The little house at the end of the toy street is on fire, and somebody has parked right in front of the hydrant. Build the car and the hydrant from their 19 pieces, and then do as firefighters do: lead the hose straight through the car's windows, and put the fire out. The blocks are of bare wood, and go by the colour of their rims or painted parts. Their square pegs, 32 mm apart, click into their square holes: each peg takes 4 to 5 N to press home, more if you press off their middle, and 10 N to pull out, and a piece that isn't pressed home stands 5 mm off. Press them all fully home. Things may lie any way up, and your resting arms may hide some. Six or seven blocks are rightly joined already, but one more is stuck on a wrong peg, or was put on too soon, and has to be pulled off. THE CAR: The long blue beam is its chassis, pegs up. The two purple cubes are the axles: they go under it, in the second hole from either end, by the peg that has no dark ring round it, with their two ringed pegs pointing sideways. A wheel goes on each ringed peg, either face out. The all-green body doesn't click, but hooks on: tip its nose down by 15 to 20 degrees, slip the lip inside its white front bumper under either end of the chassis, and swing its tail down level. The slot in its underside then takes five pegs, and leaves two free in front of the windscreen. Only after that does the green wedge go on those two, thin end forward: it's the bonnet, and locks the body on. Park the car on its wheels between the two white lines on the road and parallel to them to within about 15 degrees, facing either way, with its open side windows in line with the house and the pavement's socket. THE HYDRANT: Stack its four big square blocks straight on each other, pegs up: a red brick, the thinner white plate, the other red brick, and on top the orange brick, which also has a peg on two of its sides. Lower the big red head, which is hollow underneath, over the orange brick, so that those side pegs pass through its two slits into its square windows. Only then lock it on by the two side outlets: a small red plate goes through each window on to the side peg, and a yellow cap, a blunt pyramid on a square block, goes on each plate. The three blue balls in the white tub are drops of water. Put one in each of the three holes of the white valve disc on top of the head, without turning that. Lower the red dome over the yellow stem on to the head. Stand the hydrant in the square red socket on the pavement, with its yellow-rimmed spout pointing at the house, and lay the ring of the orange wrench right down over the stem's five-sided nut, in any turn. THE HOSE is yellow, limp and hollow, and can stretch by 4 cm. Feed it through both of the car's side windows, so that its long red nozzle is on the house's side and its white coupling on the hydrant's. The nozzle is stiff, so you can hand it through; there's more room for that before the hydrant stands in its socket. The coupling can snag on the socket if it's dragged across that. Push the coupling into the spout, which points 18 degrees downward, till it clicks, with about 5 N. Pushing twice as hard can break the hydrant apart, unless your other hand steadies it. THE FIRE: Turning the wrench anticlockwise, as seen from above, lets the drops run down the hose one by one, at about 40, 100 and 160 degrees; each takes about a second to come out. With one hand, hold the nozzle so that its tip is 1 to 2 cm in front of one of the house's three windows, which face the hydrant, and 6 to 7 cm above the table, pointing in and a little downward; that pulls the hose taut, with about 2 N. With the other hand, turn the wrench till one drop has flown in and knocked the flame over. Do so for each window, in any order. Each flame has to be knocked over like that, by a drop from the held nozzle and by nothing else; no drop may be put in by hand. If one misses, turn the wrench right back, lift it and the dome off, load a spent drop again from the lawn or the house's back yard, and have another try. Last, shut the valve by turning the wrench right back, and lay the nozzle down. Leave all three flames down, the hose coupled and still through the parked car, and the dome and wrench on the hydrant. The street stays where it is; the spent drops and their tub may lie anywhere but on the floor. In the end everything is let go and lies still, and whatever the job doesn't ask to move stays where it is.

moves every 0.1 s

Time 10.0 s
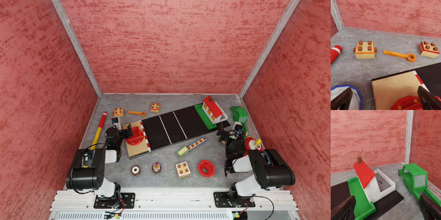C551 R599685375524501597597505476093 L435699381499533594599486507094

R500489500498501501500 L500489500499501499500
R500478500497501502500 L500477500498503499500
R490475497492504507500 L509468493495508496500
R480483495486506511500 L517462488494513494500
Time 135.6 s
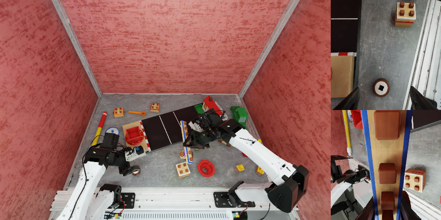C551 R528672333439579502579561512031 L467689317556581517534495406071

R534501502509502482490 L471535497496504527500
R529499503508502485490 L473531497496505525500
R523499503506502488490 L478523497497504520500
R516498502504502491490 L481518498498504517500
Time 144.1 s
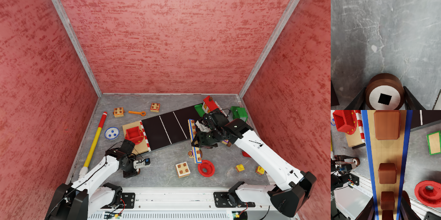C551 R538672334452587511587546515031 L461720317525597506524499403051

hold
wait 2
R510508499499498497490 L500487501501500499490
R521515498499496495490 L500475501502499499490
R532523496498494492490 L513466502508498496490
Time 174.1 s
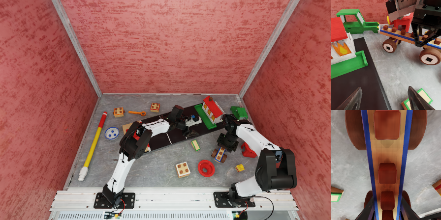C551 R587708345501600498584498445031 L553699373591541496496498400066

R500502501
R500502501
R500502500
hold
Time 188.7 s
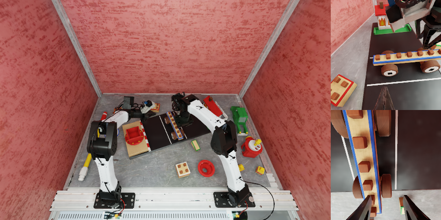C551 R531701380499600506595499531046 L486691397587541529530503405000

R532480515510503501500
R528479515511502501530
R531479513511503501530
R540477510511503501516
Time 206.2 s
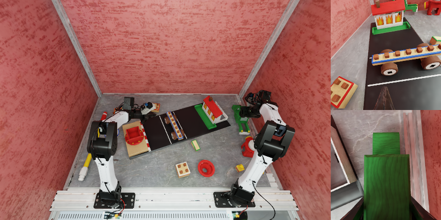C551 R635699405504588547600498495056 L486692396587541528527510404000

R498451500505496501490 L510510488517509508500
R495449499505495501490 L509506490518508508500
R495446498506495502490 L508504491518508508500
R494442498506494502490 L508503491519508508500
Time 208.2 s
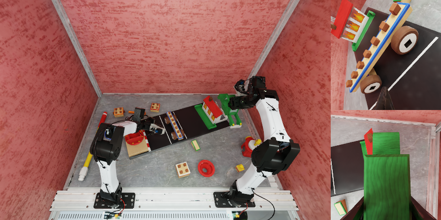C551 R599662394492583555599500514056 L498707382583551524478568430000

R468482501512499501490 L506496494516506506500
R462486497511499501490 L507499491517507507500
R470486499510499501490 L506497492514505505500
R469484500511499502490 L505497493514505505500
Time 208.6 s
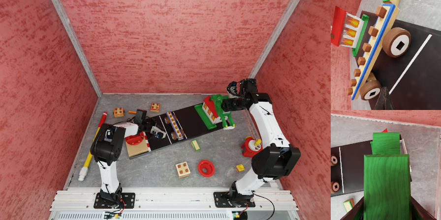C551 R588662391490582557598500518056 L499709380582552524470574440000

R468484501511500502490 L505497494514505505500
R462486498511500502490 L506498493515506506500
R470485500510500502490 L505496494512504505500
R469484500511500502490 L504496495512504504500
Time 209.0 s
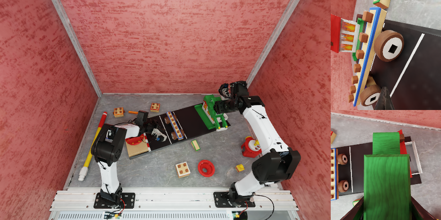C551 R577662389488580558598500521056 L501710379581553524464578450000

R468484500511500502490 L504496496512503504500
R463486498511500502490 L505496495512504504500
R470485500510500503490 L504495496509503503500
R469484500511500504490 L505495498507502502500
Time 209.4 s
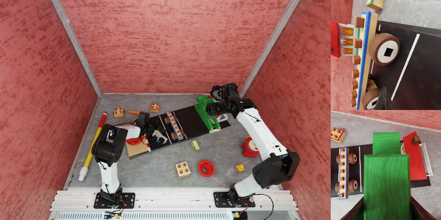C551 R566662386486579560597499524056 L502711378580554525459581457000

R468484500511501503490 L506497500506501502500
R463485498511501503490 L509499499505500501500
R469484500510501504490 L507499499504500501500
R470484500511501504490 L504500499
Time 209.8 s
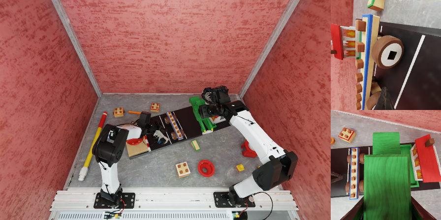C551 R554662383484578561596498527056 L504710378581553526458582462000

R469484500511502504490
R463484498511501504490 L500502499
R470484500510501504490 L500502498
R470485501510501505490 L500503498
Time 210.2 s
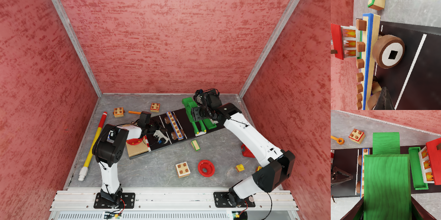C551 R544661379482576563595498530056 L505710379581553527459583462000

R469486502510502505490 L500503498
R466487502510502504490 L500503498
R458490500510501505490 L500502498
R456494501510501505490 L500503498
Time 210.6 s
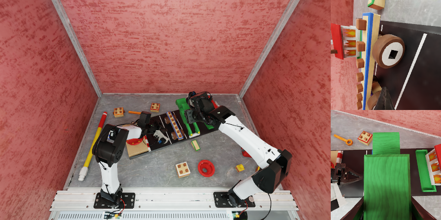C551 R533661376480573565594497533056 L504710379581553527458583462000

R466494506509502505490 L500502497
R472501509509502505490 L500502497
R479505510509503505490 L500502497
R483507510509503504490 L500502497
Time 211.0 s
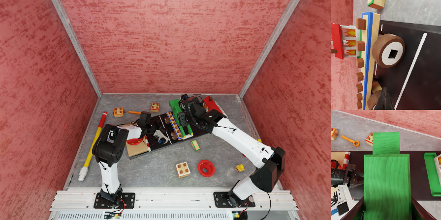C551 R525663374478571567594497534056 L504710379580553527458583462000

R488510510508503504490 L500502497
R490509510507502504490 L501502497
R493507512507502505490 L501500498
R494504511508502505490
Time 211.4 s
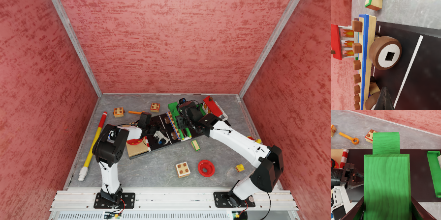C551 R524669374478571567594496535056 L505711378580554527458582462000

R494499511508502505490
R494498510507502505490 L500498500
R495496510507502505490
R495498510507502504490 L500498500
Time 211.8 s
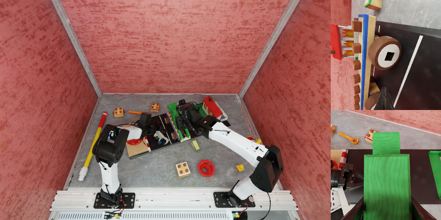C551 R524672375478570568594496535056 L504711378580554527458582462000

R496501509506502504490 L500498500
R496498509506502504490 L500498500
R496495509507502504490 L500497500
R496493509507502504490 L500498500
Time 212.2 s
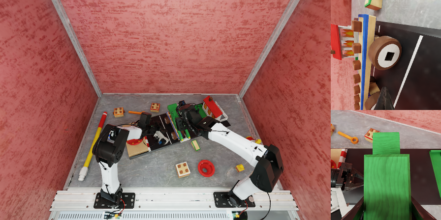C551 R523673375478570568594496535056 L504711378580554527458582462000

R496493508506502504490 L500498500
R496493508506502504490 L500498500
R497493508506502503490 L500498500
R497493508506502503490 L500498500
R497493507506502503490 L500498500
R497493507506502503490 L500498500
R496493507506502504490 L500498500
R496493507506502504490 L500498500
R496493507506501504490 L500497501
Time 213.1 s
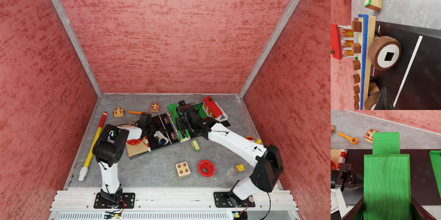C551 R523673375478570568594496534056 L504711378580554527458582461000

R496493507505501503490 L500497501
R496492507505501503490 L500498501
R496492507505502504490 L500498501
R496492507506502504490 L500498501
R496492507506501503490 L500497501
R496492507505501503490 L500498501
R496492507505502503490 L500498501
R496492507505502504490 L500497501
R496492507505502504490 L500498501
R496492507505501503490 L500497501
R496492507506502503490 L500497501
R496492507506501503490 L500498501
R496492507505501503490 L500498501
R496492507505501504490 L500498501
R496492507505502504490 L500498501
R496492507505502504490 L500498501
R496492507505501504490 L500498501
R496492507505501504490 L500498500
R496492507505501504490 L500498500
R496492507505501504490 L500498500
R496492507505501504490
R496493506505501503490
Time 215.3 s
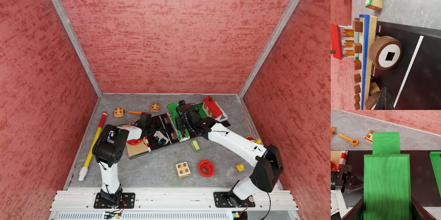C551 R523673376477568569594497534056 L504711378580554527458582462000

R497494505504501503490
R499496504503501502490
R500497503
R500497502
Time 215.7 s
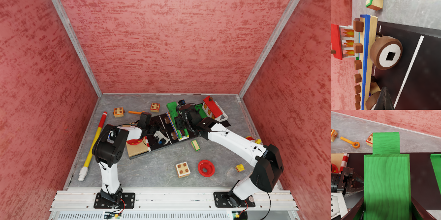C551 R522672376476567570594498534056 L504711378580554527458582462000

R500497501
R500497502
R501498502
R501497502
R501497502
R500497501
R500497501
R500497501
R501497502
R501497502
R501498501
R501498501
R501498501
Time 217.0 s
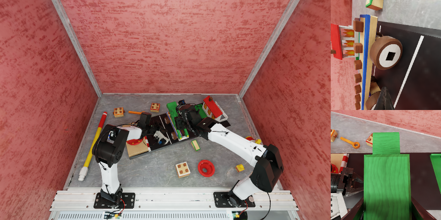C551 R522672377476567571594498534056 L504711378580554527458582462000

R501497501
R501497501
R501497501
R501497501
R501497501
R501497501
R501497501
R500498500
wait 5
R500498500
R500498500
R500498500
hold
R500498500
R500498500
R500498500
hold
R500498500
R500498500
hold
hold
hold
hold
R499503499 L504502501
R499508499501500500490 L508505502
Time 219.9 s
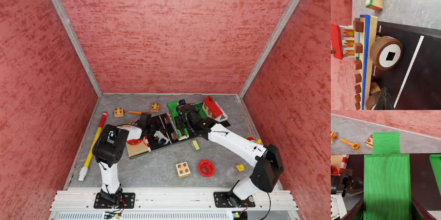C551 R522672377476566572594498533056 L505711378580554527458582462000

R499514500 L512507504
R499518499 L514509505
R498518500 L514512507
R497517500 L514514510
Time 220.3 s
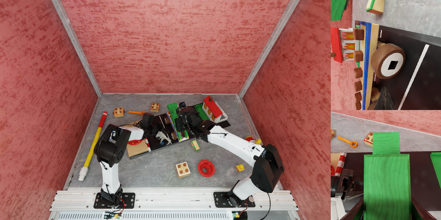C551 R523676377477565572594498533056 L508712377580553526458582462000

R496514501 L514513511
R496514502 L513511511
R496512502 L509509509
R497514501 L506507508
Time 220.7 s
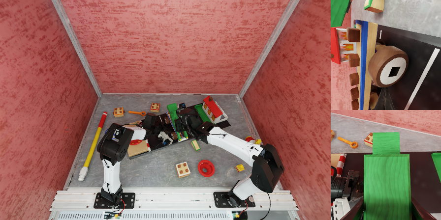C551 R523678377476564573594498533056 L511713378580553527458582462000

R496515500 L504507507
R495516499 L504507507
R495515499 L504507506
R495516500 L504507506
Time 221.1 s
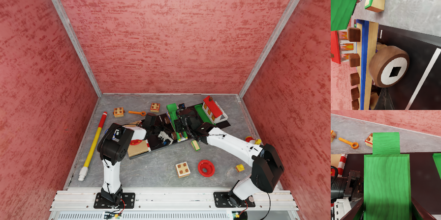C551 R522678377475563573594499533056 L511713379580553527458582462000

R500518501 L504507506
R504518502 L503507506
R504518502498500498490 L503508506
R502516501 L503507506
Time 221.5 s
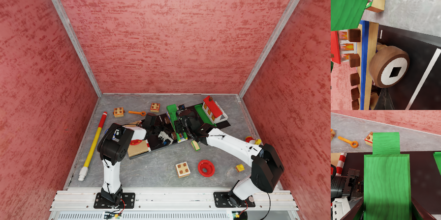C551 R522680377475563573594499533056 L511713379580553527458582462000

R499515501 L503507506
R497515501 L503508506
R497517501 L503508506
R498520501 L503507506
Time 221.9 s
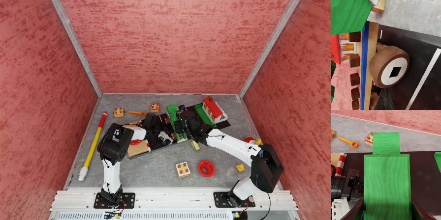C551 R522680377475563574594499533056 L511713379580553527458582462000

R499522501498500498490 L503507506
R499524501498500497490 L503508506
R499523500497500497490 L504507505
R499523500496500497490 L504507504
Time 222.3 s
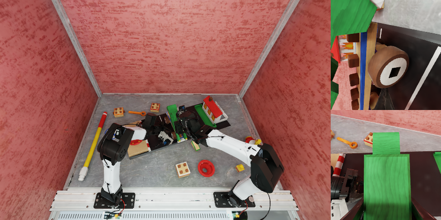C551 R522681377475562575595499532056 L511713379580554528458582462000

R499521500496499497490 L504507504
R499519501497499498490 L504507504
R498519501497499498490 L504507504
R498519500496499498490 L504506503
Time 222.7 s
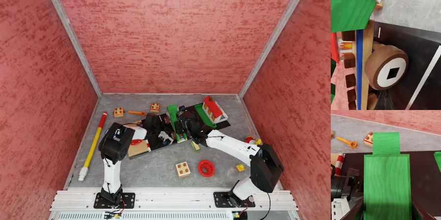C551 R522682377475562575595499532056 L511715380579554528458582462000

R497518500496499497490 L503502502
R497518500496499497490 L502499501
R497518500496499497490 L501499501
R498518500496499497490
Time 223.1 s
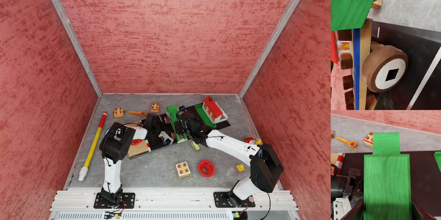C551 R522682377475562574595499532056 L512715380580554528458582461000

R498518500496499497490
R498515500497499498490
R499511500
R499510500
R499510499
R498510499
R498510499
R498510499
R498510499
R498510499
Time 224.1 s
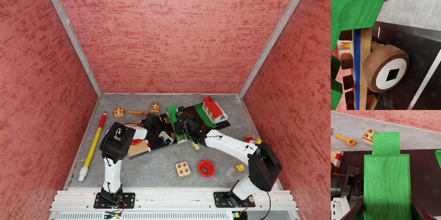C551 R522684377476563574595498532056 L512715380580554528458582462000

R499510500
R499509500
R499505499
R499503499
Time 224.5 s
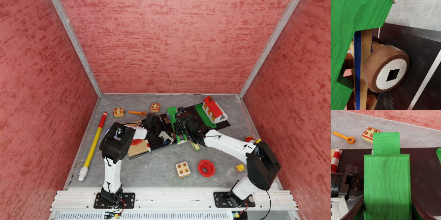C551 R522686377477564573595498533056 L512715380580554527458582462000

R499502499
R499502499
R499502499
R499504500
R500506501
R500506501
R499506500
R499503500
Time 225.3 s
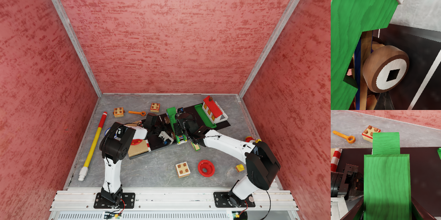C551 R522687377476565573594498533056 L512715380580554527458582462000

R499500500
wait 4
R499499504
R499499508
R498499510
R497497511
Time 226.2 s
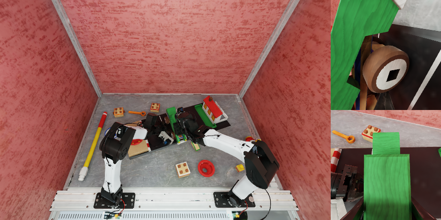C551 R522688378476565572594498533056 L512715380580554527458582462000

R496497513499500499490
R495498515497500498490
R495500515493499497490
R497502512490499496490
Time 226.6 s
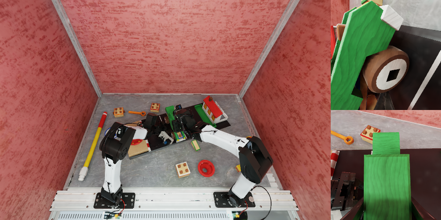C551 R520689383477568569594498533056 L512715380580554528458582462000

R497503510488499495490
R497502510487500495490
R498499507490500497490
R499499506491500497490
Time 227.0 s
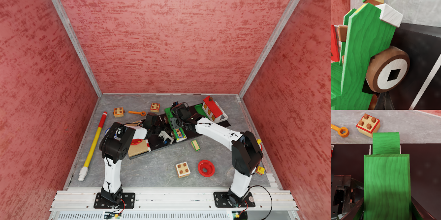C551 R519691385481577560594497534056 L512715381580553528458583463000

R499501505491500498490 L501502497
R499500504492500498490 L501502497
R500500504492500498490 L501502497
R499502504492500498490 L500502497
